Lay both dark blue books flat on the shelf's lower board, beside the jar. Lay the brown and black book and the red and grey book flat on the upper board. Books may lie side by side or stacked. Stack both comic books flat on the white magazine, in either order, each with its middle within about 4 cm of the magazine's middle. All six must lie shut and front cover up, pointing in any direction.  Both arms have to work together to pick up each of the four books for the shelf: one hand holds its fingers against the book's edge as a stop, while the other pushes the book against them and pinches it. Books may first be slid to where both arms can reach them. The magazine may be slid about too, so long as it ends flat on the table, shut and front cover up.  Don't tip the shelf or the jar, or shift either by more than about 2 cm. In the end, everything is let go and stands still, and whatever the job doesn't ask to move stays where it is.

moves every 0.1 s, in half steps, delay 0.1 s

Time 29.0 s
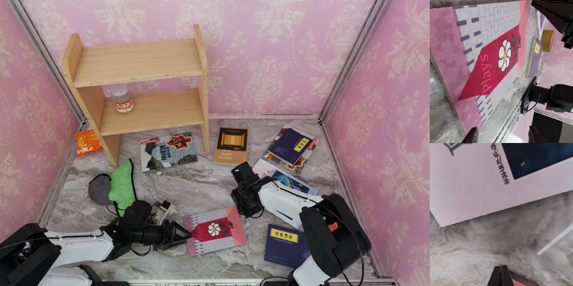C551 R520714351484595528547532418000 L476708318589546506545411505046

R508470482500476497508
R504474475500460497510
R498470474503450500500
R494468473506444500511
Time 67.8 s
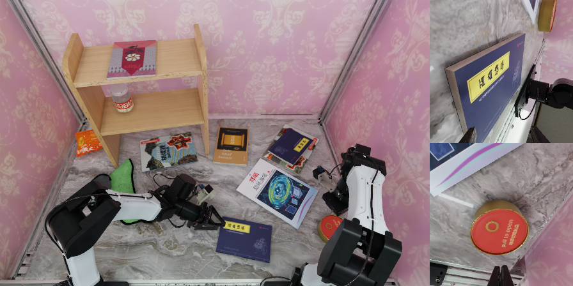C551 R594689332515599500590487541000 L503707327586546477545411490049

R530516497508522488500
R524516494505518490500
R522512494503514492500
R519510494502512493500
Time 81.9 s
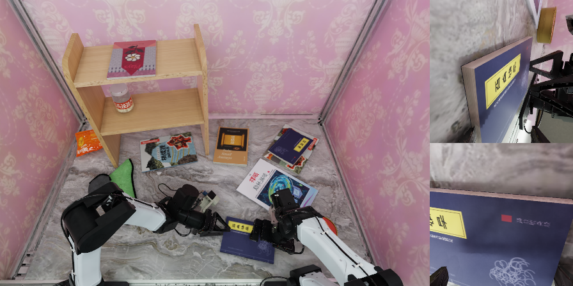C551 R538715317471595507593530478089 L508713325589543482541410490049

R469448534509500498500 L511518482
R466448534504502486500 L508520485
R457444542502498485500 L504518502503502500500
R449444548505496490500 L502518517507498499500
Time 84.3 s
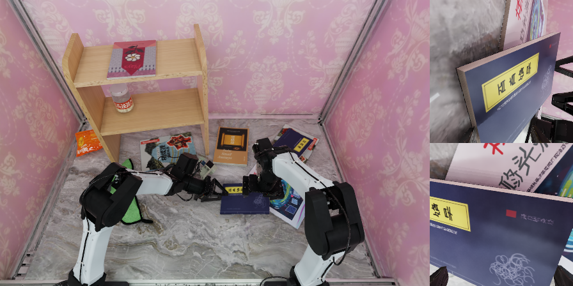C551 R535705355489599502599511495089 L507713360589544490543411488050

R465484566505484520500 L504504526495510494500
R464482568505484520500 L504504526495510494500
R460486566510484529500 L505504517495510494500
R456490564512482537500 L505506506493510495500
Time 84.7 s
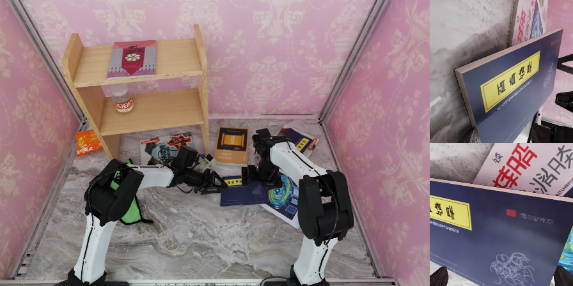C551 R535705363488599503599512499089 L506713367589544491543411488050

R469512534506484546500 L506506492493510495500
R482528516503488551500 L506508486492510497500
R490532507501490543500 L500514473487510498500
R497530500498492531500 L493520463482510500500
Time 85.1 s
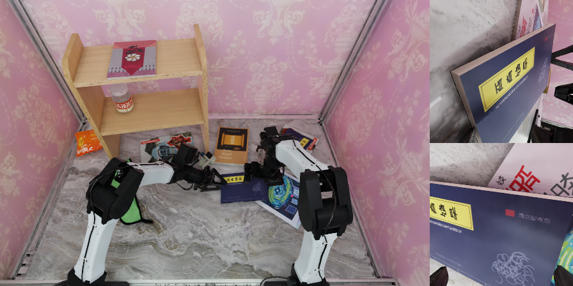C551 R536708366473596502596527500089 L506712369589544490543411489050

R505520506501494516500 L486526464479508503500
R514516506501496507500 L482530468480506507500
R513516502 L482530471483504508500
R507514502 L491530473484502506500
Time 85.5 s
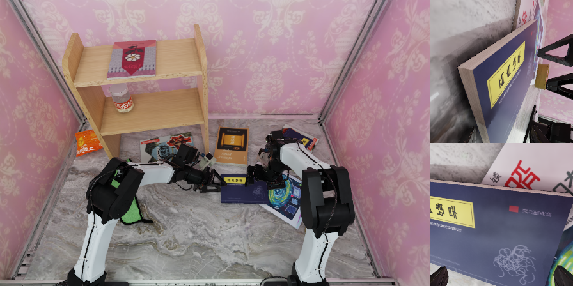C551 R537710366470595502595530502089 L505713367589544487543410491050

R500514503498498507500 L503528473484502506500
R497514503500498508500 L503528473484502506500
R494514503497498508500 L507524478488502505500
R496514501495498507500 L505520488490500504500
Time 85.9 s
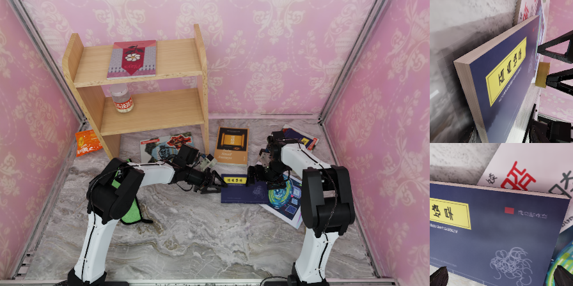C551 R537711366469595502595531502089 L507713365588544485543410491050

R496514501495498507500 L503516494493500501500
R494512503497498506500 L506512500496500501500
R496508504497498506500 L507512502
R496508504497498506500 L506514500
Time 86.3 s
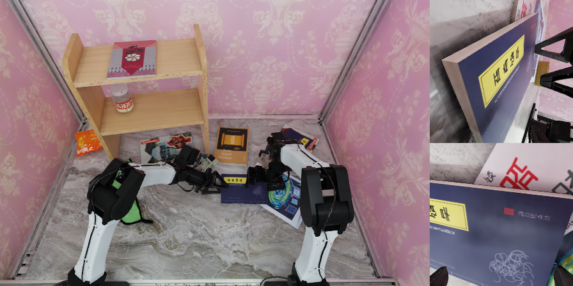C551 R537712366469595501595531501089 L508712366589544485543410491050

R497506506498498507500 L502520496494500503500
R495504507500498506500 L500522494494500503500
R495504507500498506500 L500522494494500503500
R495504507500498506500 L500520494494500503500
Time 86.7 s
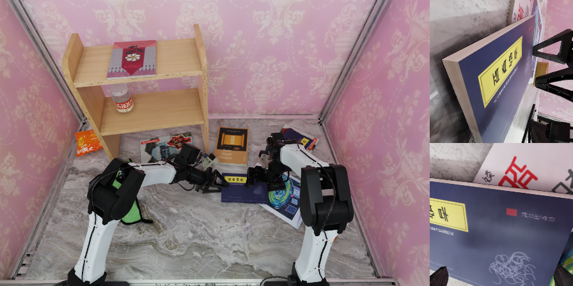C551 R537712366469595500595531501089 L508712366589544486543410491050

R495502507500498506500 L502514496
R497498508 L499512496
R497498506 L499512496
R498498504 L499510496
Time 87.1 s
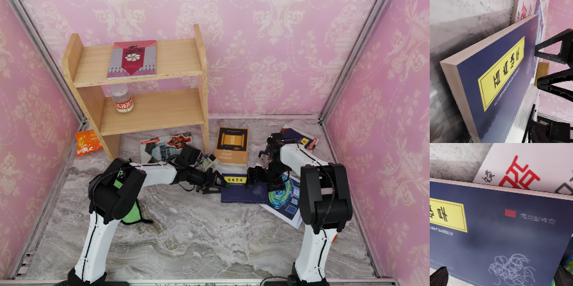C551 R537713366467595499595533501089 L508713366589544485543410491050

R497500503 L499512496
R497500503 L499510496
R497500503 L497510497
L497510497
L497510497
R497500503 L497510497
L497510497
L497510497
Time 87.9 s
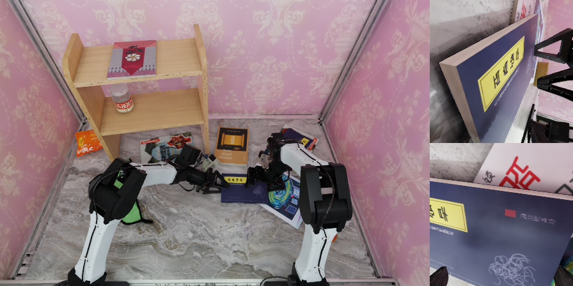C551 R537713366467594499594533501089 L508713366589543485542410492050

L497510497
L507516496496498504500
R500500503 L519522494494496505500
L530520494496498504500
R503502500 L539520492497498506500
R503496500 L520524490497500506481
R504488499 L496526490495500507481
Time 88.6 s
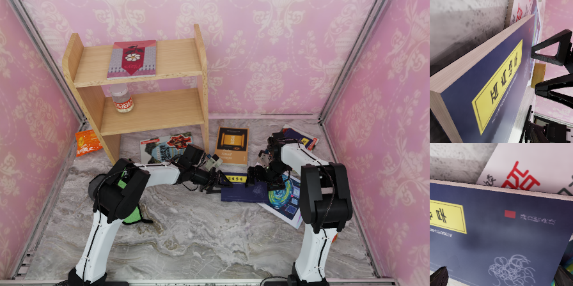C551 R537713367466594500594534501089 L513714366589542484541409492041

R504482499501500499500 L486504494496500498475
R506474497 L485476498501500489485
R515458489501498499500 L483448499502500482474
R526442484 L480430499502498482477
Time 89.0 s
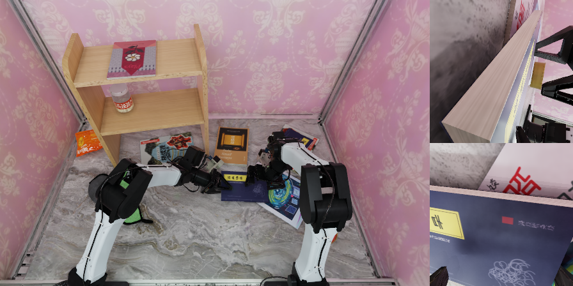C551 R537712367465594500594535502089 L512714365591538482537408493023

R538412479500498497500 L477410499498498483480
R550388471 L472404499495496486484
R545400470496500493500 L472434499492494494489
R536426468493500493500 L474442504495494494490
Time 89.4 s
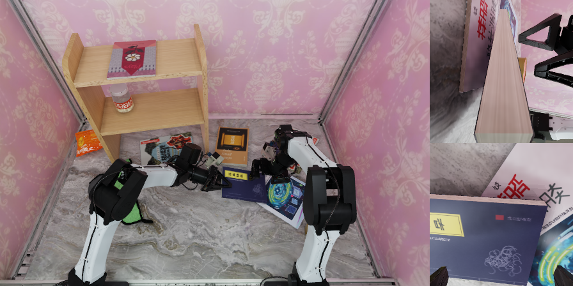C551 R541702369464593503593536504089 L512705364594530481529405493011

R526458466489500494500 L481440509502496493490
R523472466489502494500 L482438510503498492490
R524474473489502494500 L482434510506498492490
R524474479492504494500 L482432510505498490490
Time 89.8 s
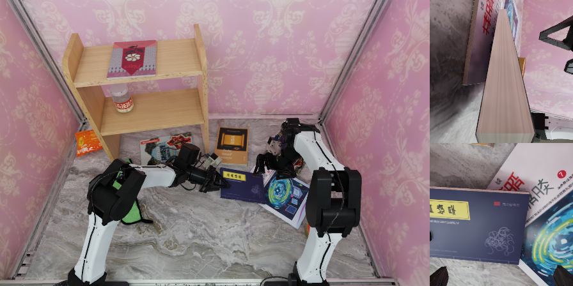C551 R543696369464593503593536504089 L511705363594530481530405498011

R522474483493502493500 L482430510506498489490
R519484480492502494500 L482430510508498490490
R517490477490502492500 L484430509509498489490
R515496475490502492500 L485430511510498491490
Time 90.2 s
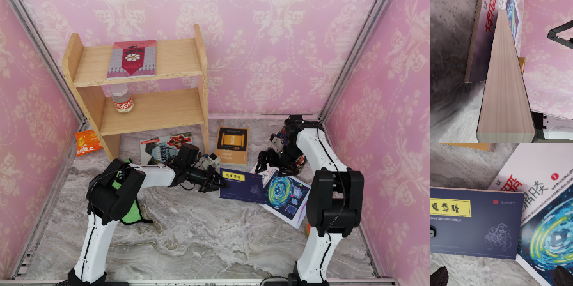C551 R544693370464593504593536504089 L510705363594530481530405500011

R515496475490502492500 L487430509510498491490
R514498477492502494500 L488430511512498489490
R515496478492504494500 L491434511512500489490
R515498481492502494500 L498440510512500489490
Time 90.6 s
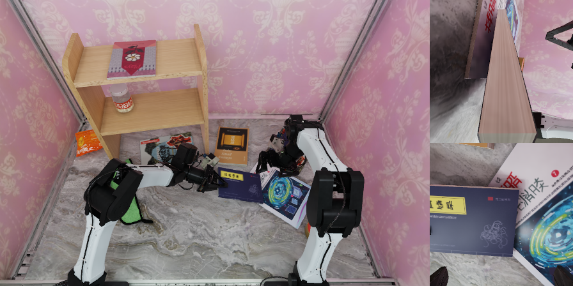C551 R545693369464593502593536504089 L508703364594530482530405501011

R514498485495502494500 L501454504510502491490
R508496490 L506472500507504493490
R504496496 L504488499503504494490
R501494499 L504494499
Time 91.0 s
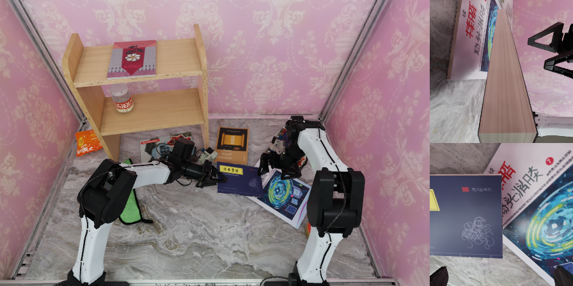C551 R546693367466594499594534502089 L508697365595527483527404497011

R500494500 L506494500
R499494501 L504496502
R499494501 L504500502
R499494501
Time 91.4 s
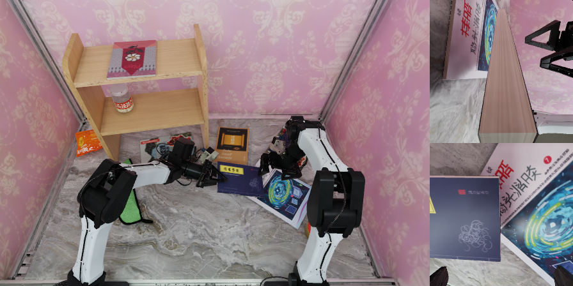C551 R546693367466594499594534502089 L508697365595526483526403496011

R499496501
L501504501
L501506501
L500508500
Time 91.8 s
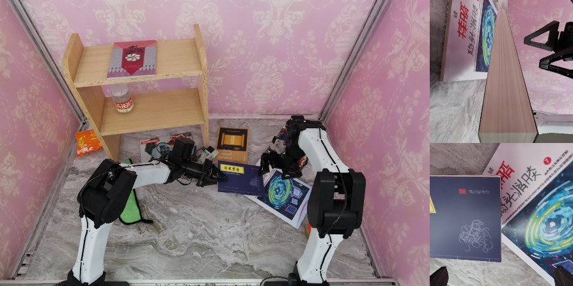C551 R546692367466594500594534502089 L508696365595526483525403495011

L500506500
L499508499
L499508499
R486506529504504504500 L513502488502490509490
R475512555507508510500 L528494477506480516490
R468514566508508512500 L530490476509474519490
R461516579509508516489 L533472456513470518490
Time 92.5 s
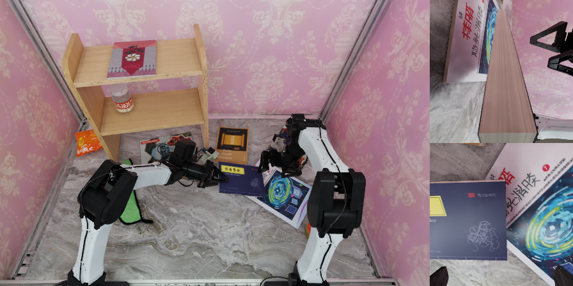C551 R546691372465594505594535500089 L511698362594531487531405497011

R453514583510508518489 L529456452518464516490
R450508588512508519494 L524452449520460517490
R446506592512510522491 L515452451521456514490
R443510592510510523492 L505452458521450511490
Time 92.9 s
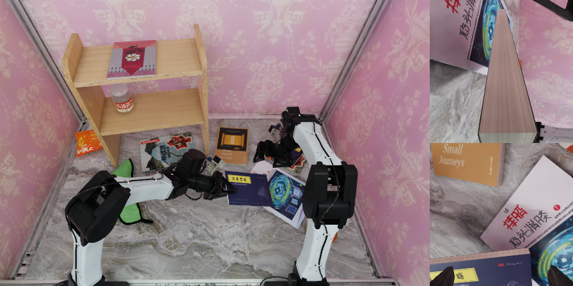C551 R540691383459590512591541499074 L517692349592540498540408494011

R442514585507508523500 L493460468518450508490
R439524582504506523491 L481460488518446505490
R435534580503506524491 L474460502518442502490
R440538571500506521495 L471462513518444500490
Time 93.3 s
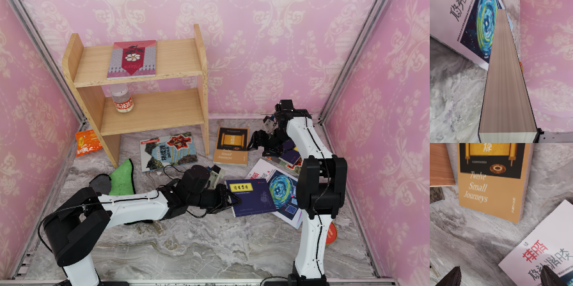C551 R534691394453586518587549498064 L518689340589544514545411496011

R449562551492504518500 L468458524517446495490
R458580538485502513500 L463454534517446492490
R469582525485500511500 L463456536515450492490
R478586493476500506500 L461450546515450489490
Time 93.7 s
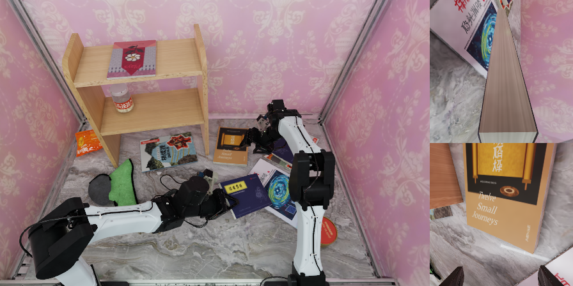C551 R528698401447583517584554494062 L515686340584544532547411500011

R485582465470498503500 L459446553513450488490
R488570457472498501500 L459450553513454488490
R494546470480498502500 L452446557515448487490
R498522489491498502500 L445440561516442485490
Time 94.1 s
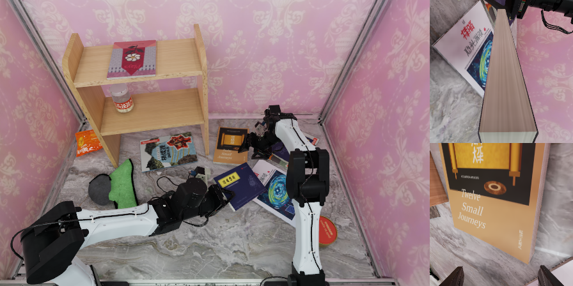C551 R528705399447585509584553488062 L511681345577540550543410505011

R497514497 L435434562516436482490
R496514498 L427428563516434482490
R493514498 L422424560517432480490
R493514498 L416426557515432478490
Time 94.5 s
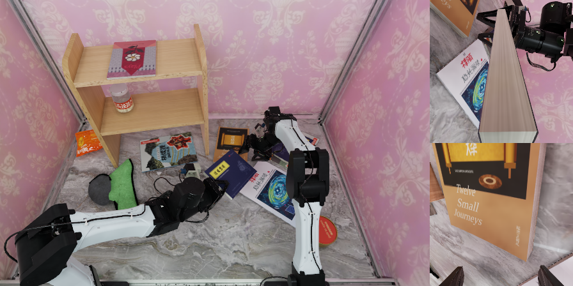C551 R528706398447585509584553488062 L505675353564533569537408511011

R493514498 L412424552517432477490
R493516498 L410420549517432474490
R494514500 L407418543517432474490
R496514498 L405416538517432471490
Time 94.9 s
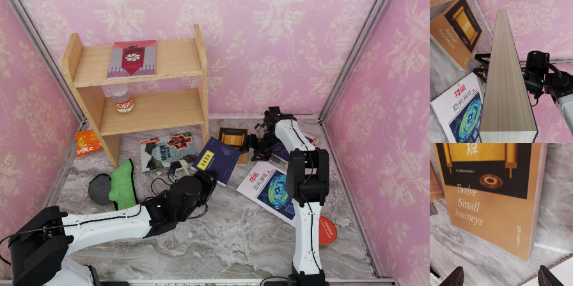C551 R528705398447584508584554488062 L497669358549526583527405514011

R497514500 L402414532517432471490
R499510501 L401410525520432468490
R499506501 L401412519520434468490
R500500503 L403418512519438467490
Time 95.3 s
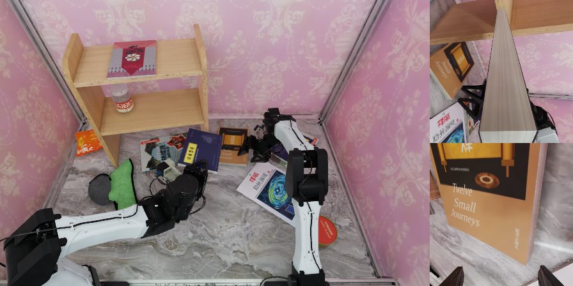C551 R527708398446584507583554488062 L486660363525516595512402513011

L423440531514448474490
L442458549511460479490
L460474572508474488490
L467496589504484496490
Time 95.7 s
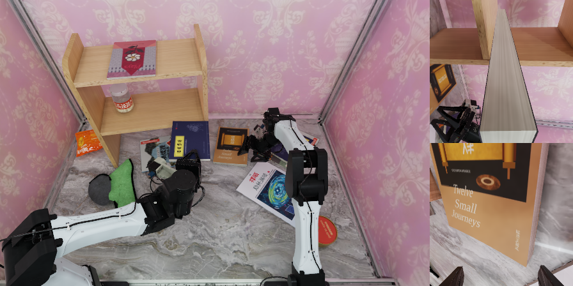C551 R527707398446584507583554488062 L480652369511509599499400509011

L477508594503494503490
L487502563
L486496562
L480492567
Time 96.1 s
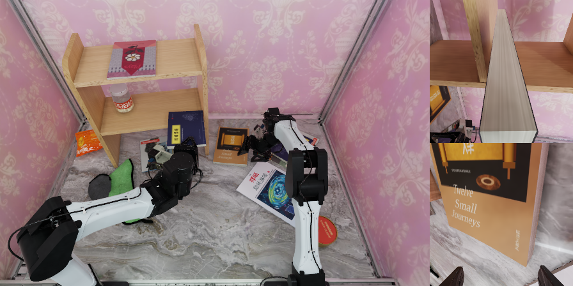C551 R527707398446584507583554488062 L477655381509510599500401510011

L473492584504496504490
L477496564504496504490
L478500563503496506490
L477502567504496504490
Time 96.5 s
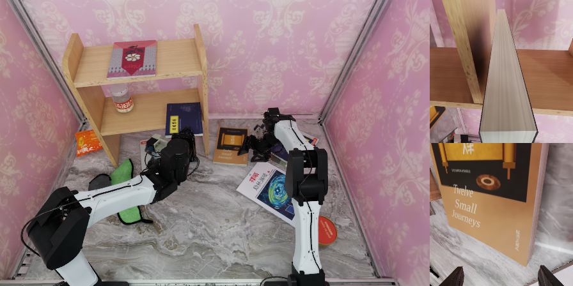C551 R527707398446584507583554488062 L474656393509510599500401510011

L473502584504494504490
L471502564503494503490
L473500562503492503490
L477496567504494502490
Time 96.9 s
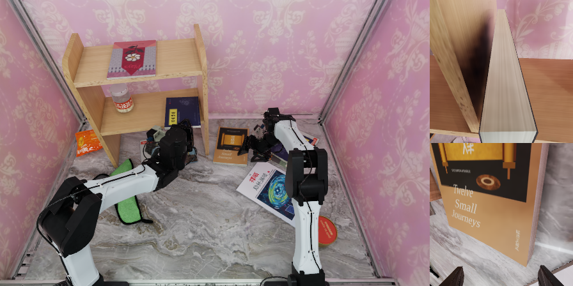C551 R527707398446584507583554488062 L472658403509510599500401511011

L475496582506492503490
L465514578498490504490
L463528566493488507490
L471538540485490508490
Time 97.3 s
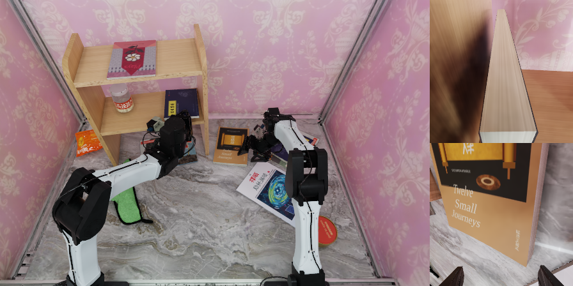C551 R527707398446584507583554488062 L469658416508510599499401510011

L478546520480492507490
L481548506466492507520
L479554500453492510520
L476560500441492513529
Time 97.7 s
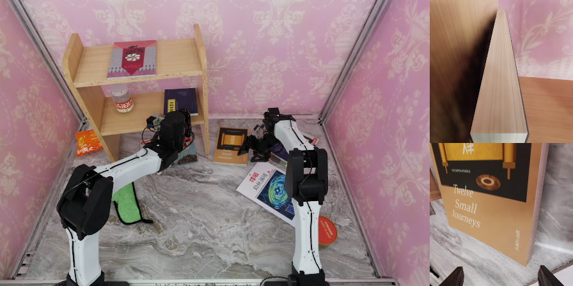C551 R527707398446584507583554488062 L469659419508516598499401516021

L473566497436490512513
L471574494434490514509
L470582487431490516500
L470572476438490515500
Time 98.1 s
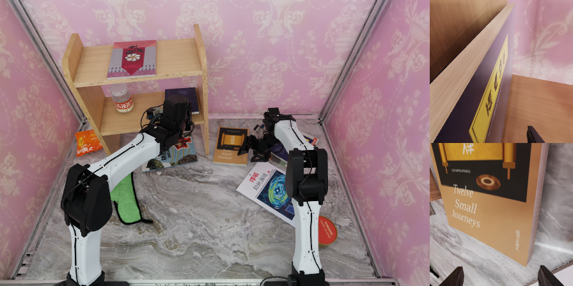C551 R527707398446584507583554488062 L470657421509538592499408539044

L472554469445490514500
L473526449466488510500
L476502438484488506500
L478498437494488508500
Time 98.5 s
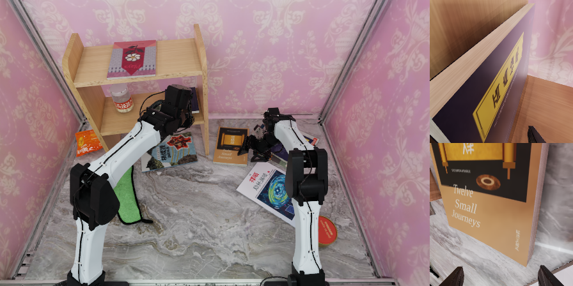C551 R527707398446584507583554488062 L470658419509551585498414552044

L480488427501488507500
L484482426503488506500
L481500428503486506500
L479514441503484506500
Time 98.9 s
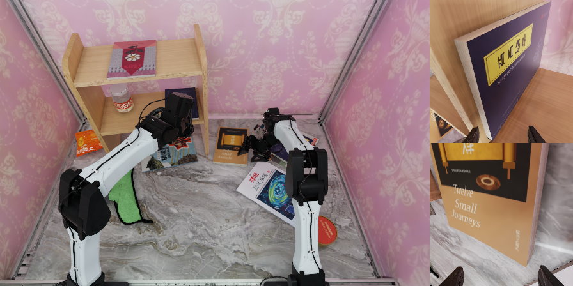C551 R527707398446584507583554488062 L471658408509553584499416554044

L472522460501484507500
L472520466500486508500
L473512467500486508500
L475506460500488508500
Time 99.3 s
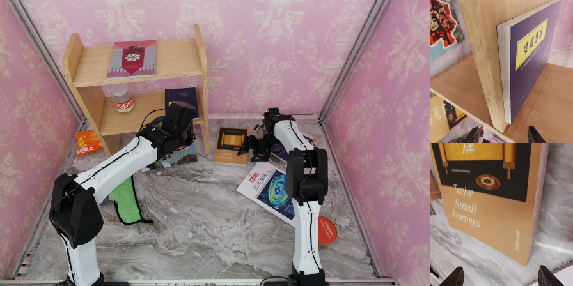C551 R527707398446584507583554488062 L472662402509554584498416555044

L476502462500490508500
L475504466501490510500
L470506470499488511500
L472510472499488511500
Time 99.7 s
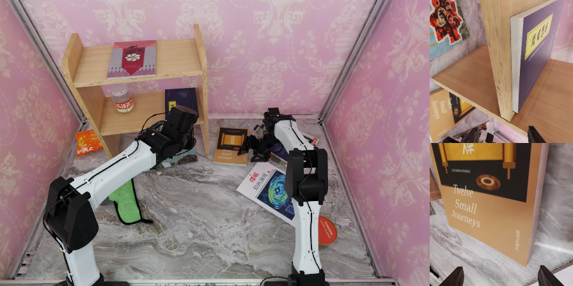C551 R527707398446584507583554488062 L473661398510554584499416554044

L473510470497488511500
L470510470497488511500
L469508477497488511500
L466510480498488513500
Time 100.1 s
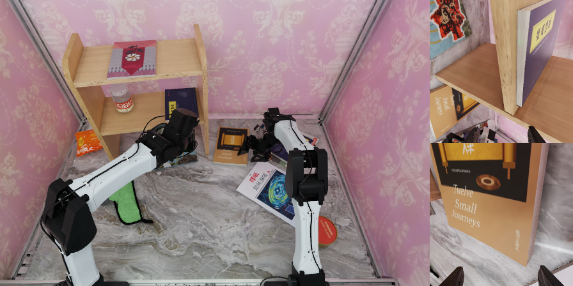C551 R527707398446584507583554488062 L474661396510554584498416554044

L464512481498488513500
L465512483498488513500
L467510484498488513500
L468506486498488513500
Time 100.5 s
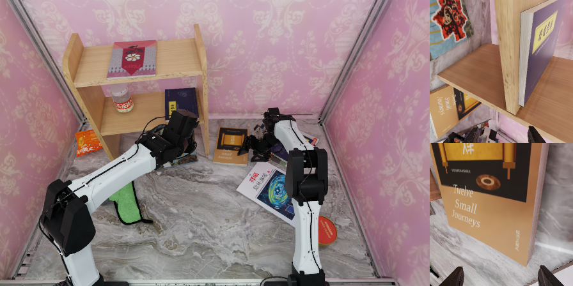C551 R527707398446584507583554488062 L474662395509554583499416555044

L471506486498490510500
L476508492497492508500
L485508495498496507500
L493506498
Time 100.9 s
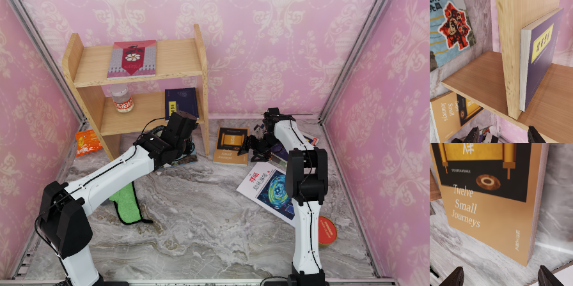C551 R527707398446584507583554488062 L470662394504555584500416555044

L497506500
hold
hold
hold
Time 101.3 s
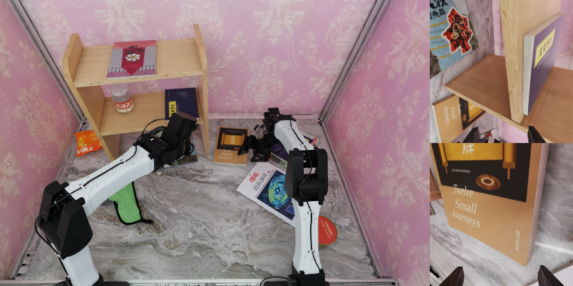C551 R527707398446584507583554488062 L470663393503555583500417555044

hold
R504480510507500499500 L512526505499512499500
R506460522514498498500 L525552510497524497500
R509464522513498499500 L531574507494530497500
R509476519509496498500 L534578507496534496500
R510496508 L531576510499534493500
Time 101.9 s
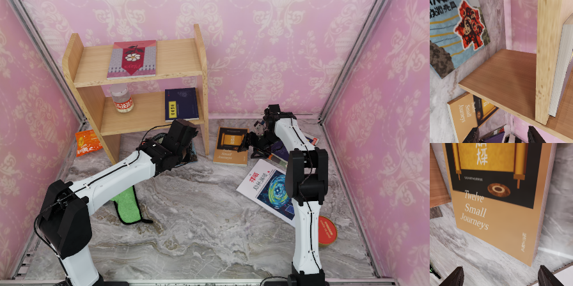C551 R527704401446583511583555491062 L472672392509559580507419559044

R510506502 L528554513502528493500
R511530485490500498500 L535552515505534490500
R511546474485500498500 L544556516506542489500
R511548474483500496500 L540558515506540492500
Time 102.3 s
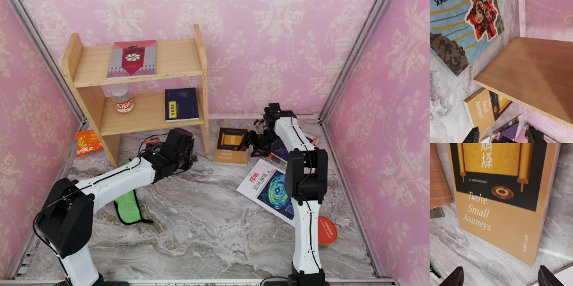C551 R527704401446584509583555492062 L474684391522560577514420558044

R507532483490500498500 L546558515508544490500
R500510497499500499500 L556552517512550489500
L559538517518556487500
L560528519520558487500
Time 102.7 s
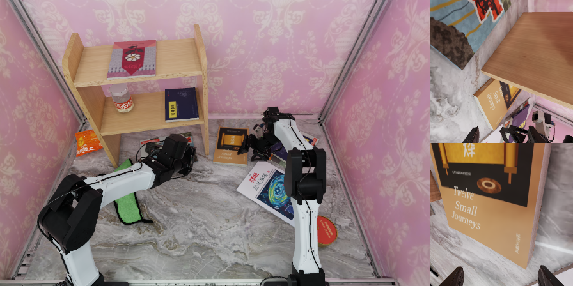C551 R527707399446584506583554489062 L478691391537559572522419554044

L562508524528558486500
R503498500 L568492530530558486500
R503498500 L571500546532554487500
R503498500 L576504563530550489500
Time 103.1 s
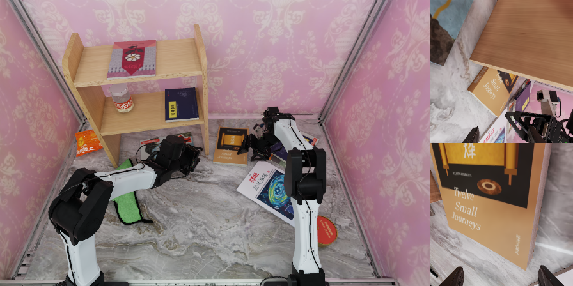C551 R527708400446584506584554490062 L484695394556551566530414541044

R503494500 L569500564527540489500
R501494501 L554512557522532491500
R500494500 L540522545516524494500
R500494500 L532530541512518495500
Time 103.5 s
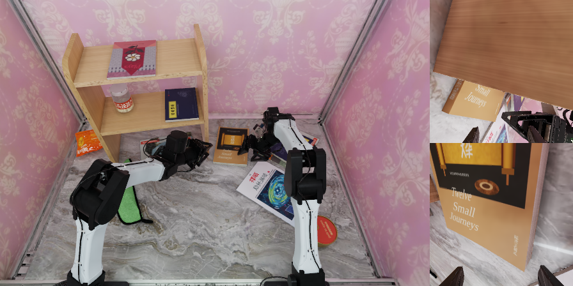C551 R528708400447584506584554490062 L494698403569543559533410527044

R500492500 L524534535507514496500
R500492500 L518526526507512496500
R500492500 L512518516504508496500
R500492500 L505514509503506497500
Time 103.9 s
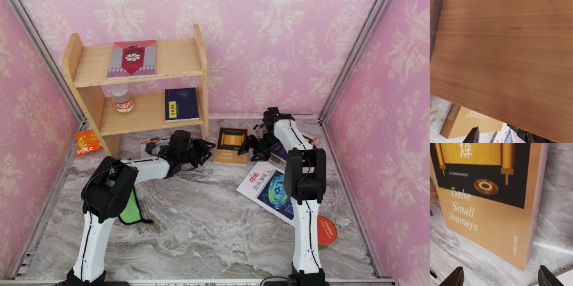C551 R528708399447584506584554489062 L496703406570543556535410526044

R500492500 L503516506500504497500
R500492500 L501520501499502499500
R500494500 L499526499497502500500
L499530496496502501500
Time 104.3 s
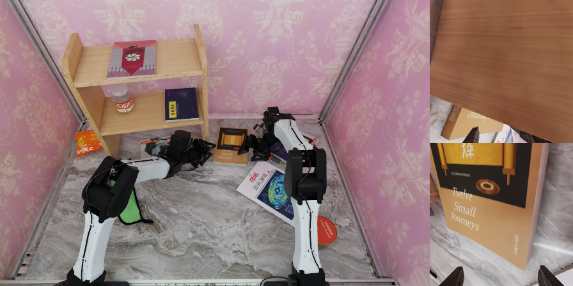C551 R528707400447584507584554490062 L496703406570543556535410526044

L497532494493500501500
L499526496
L500524497
L500522500
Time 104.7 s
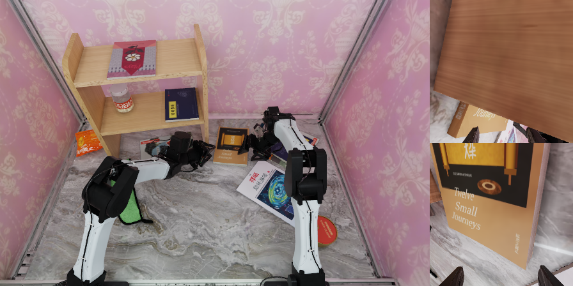C551 R528707400447584507584554490062 L495705405570545556535411527044

L500520500
L500520500
L501520499
L501518499
L500518500
L500516500
L501510501
